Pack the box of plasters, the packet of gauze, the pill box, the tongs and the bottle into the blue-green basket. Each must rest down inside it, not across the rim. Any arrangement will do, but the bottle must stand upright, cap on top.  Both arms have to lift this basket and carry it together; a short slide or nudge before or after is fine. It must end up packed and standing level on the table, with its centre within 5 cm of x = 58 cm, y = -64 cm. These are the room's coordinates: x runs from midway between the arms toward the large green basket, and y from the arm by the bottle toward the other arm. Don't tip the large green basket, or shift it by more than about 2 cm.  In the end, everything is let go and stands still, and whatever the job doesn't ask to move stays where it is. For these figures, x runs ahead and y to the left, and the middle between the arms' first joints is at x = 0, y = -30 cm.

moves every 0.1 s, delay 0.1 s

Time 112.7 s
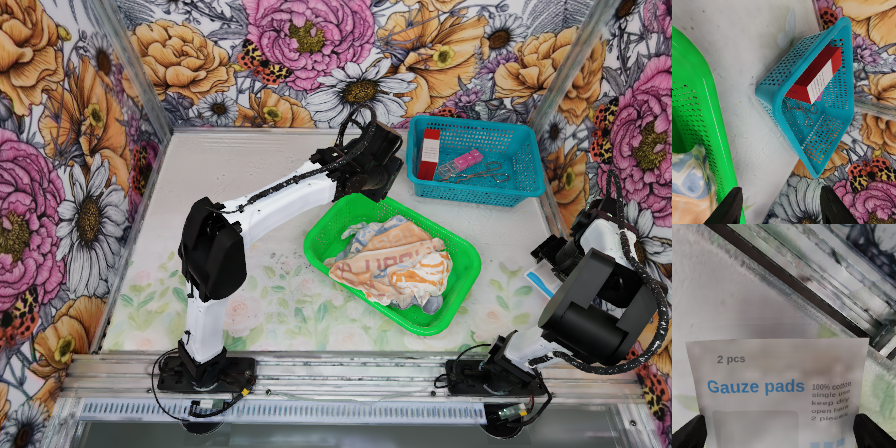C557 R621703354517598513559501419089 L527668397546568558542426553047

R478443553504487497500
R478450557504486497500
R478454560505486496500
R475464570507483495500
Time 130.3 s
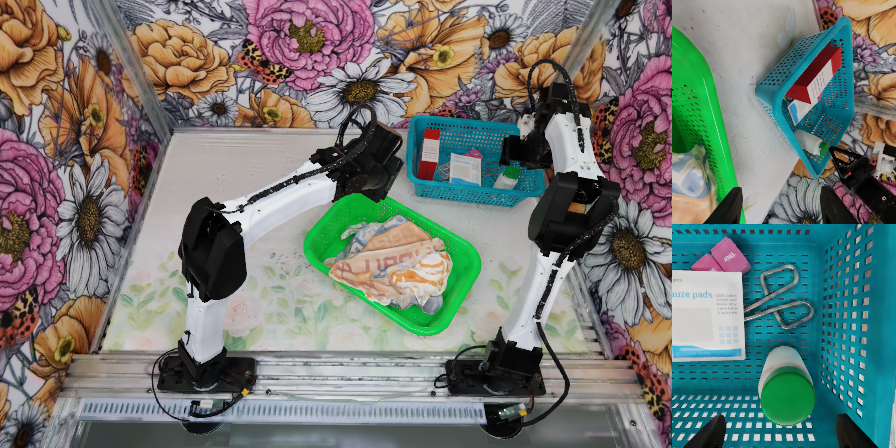C557 R610688421505594533599500484068 L527668397546568558542426553047

R495457467
R492460456
R490464446
R491471450500501500500
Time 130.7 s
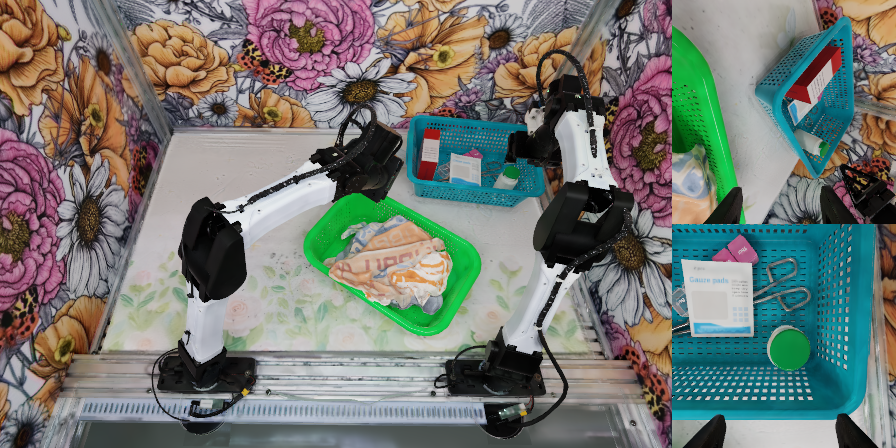C557 R607677413505594535599500484068 L527668397546568558542426553047

R493476459
R497485475
R499493484
R500496490
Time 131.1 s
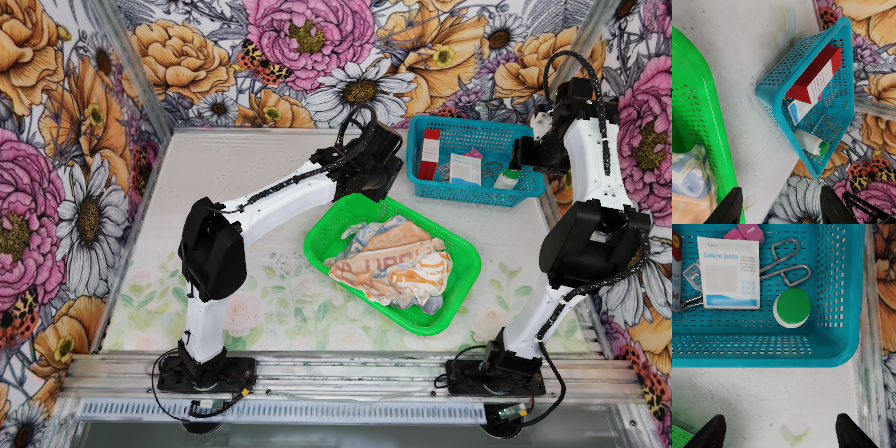C557 R605671403506593536599500484068 L527668397546568558542426553047

R499496491
R499496491
R500496492
R500496494
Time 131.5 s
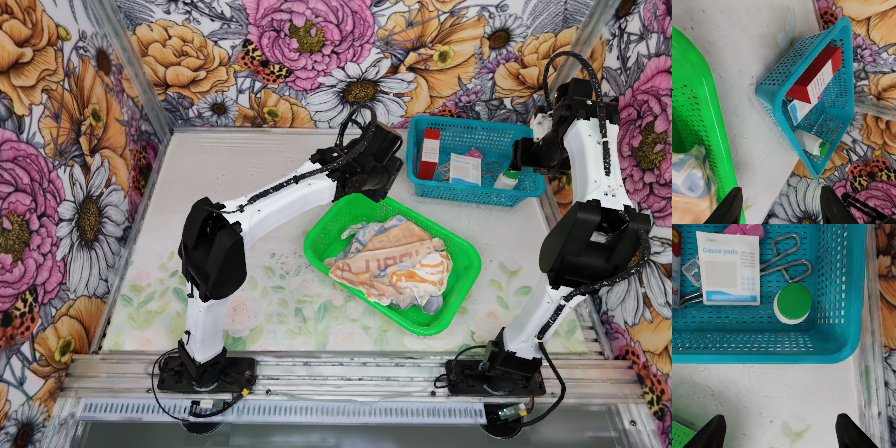C557 R605671402505594535599500485068 L527668397546568558542426553047

R500496496
R501498498
hold
hold
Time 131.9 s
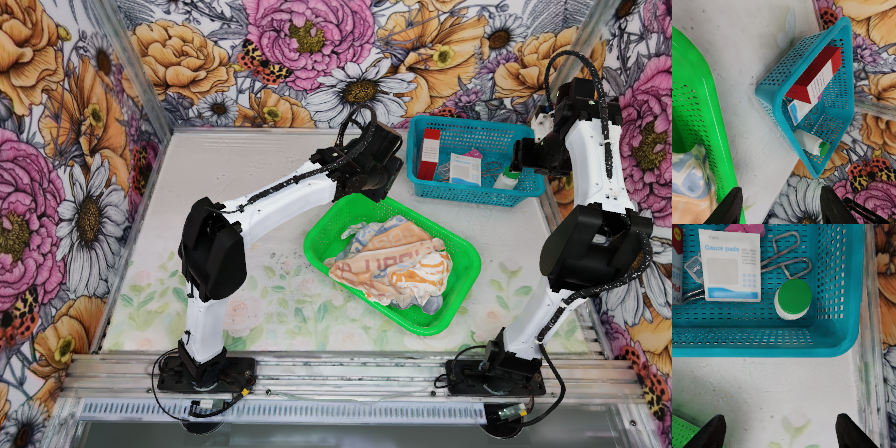C557 R604670401505593535599500485068 L527668397546568558542426553047

hold
hold
hold
hold
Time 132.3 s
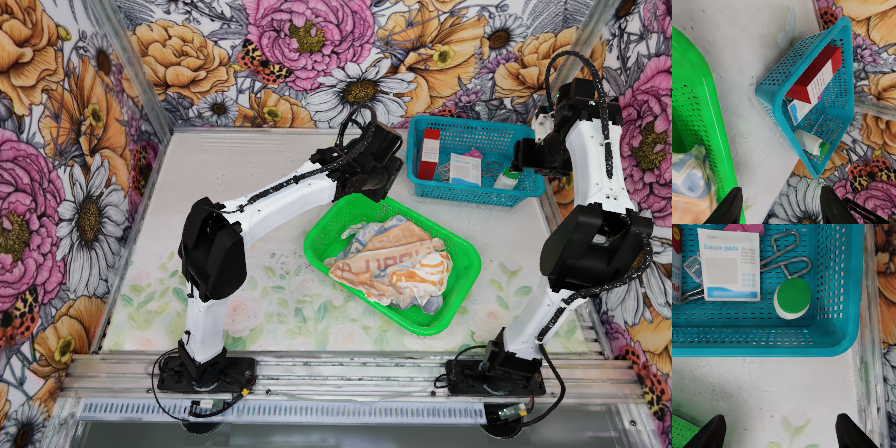C557 R604670401506593535599500484068 L527668397546568558542426553047

hold
hold
hold
hold
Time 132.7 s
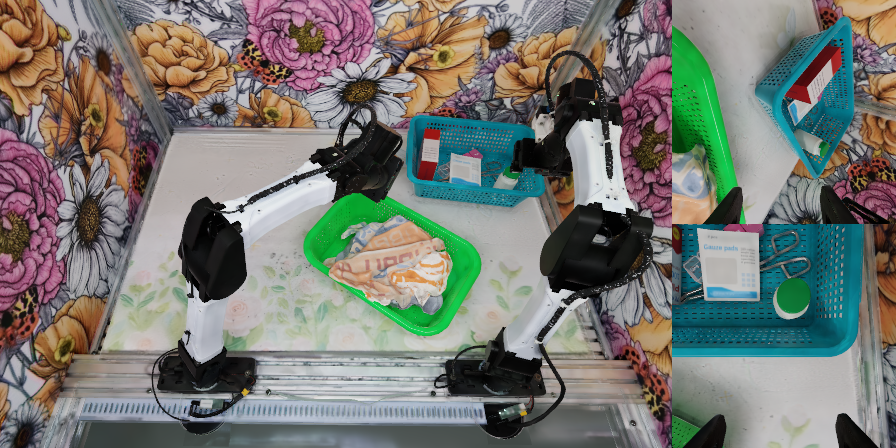C557 R604670400506593535599500484068 L527668397546568558542426553047

hold
hold
hold
hold
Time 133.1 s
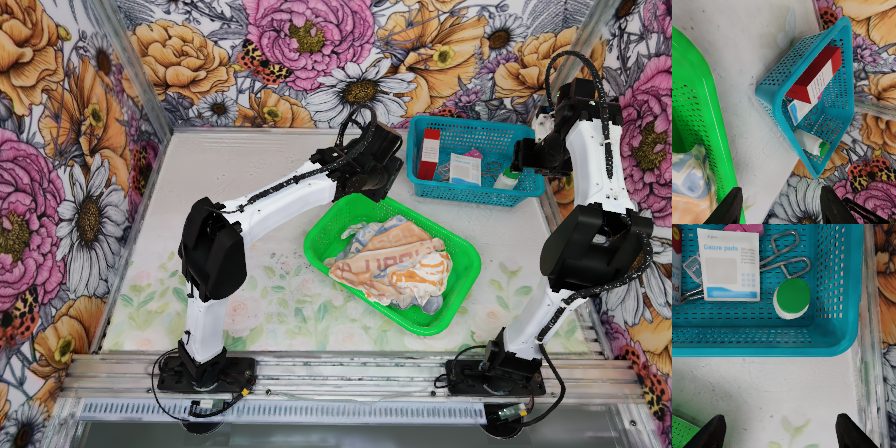C557 R604670400506593535599500484068 L527668397546568558542426553047

done
